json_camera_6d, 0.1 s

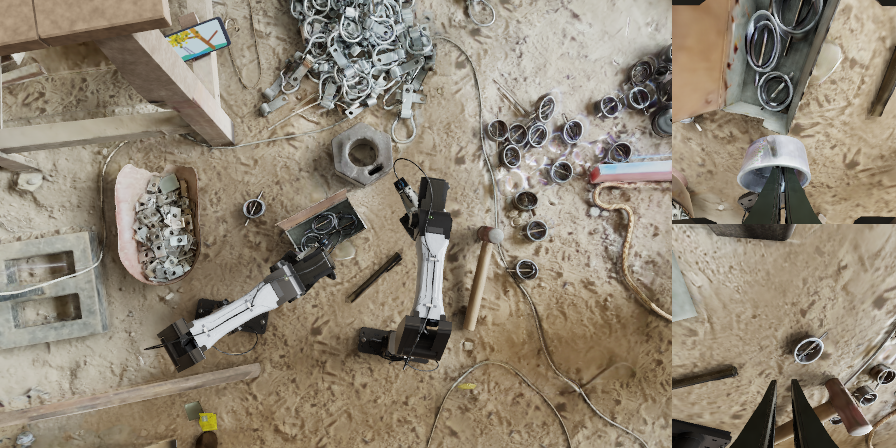R 221 -18 1336, 7 -6 100, 83 -55 -10, 16. L -93 110 1322, 3 -10 100, 74 68 4, 5. Camera 1444, 0 -6 -100
{"right": {"position": [0.221, -0.018, 1.336], "rotation": [-0.552, -0.834, -0.012, 0.831, -0.548, -0.096], "gripper": 0.016}, "left": {"position": [-0.093, 0.110, 1.322], "rotation": [0.677, -0.731, -0.090, 0.736, 0.676, 0.042], "gripper": 0.005}}

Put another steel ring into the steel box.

{"right": {"position": [0.271, -0.035, 1.356], "rotation": [-0.035, -0.997, -0.063, 0.999, -0.032, -0.037], "gripper": 0.018}, "left": {"position": [-0.035, 0.047, 1.298], "rotation": [0.957, -0.287, -0.045, 0.291, 0.943, 0.160], "gripper": 0.000}}
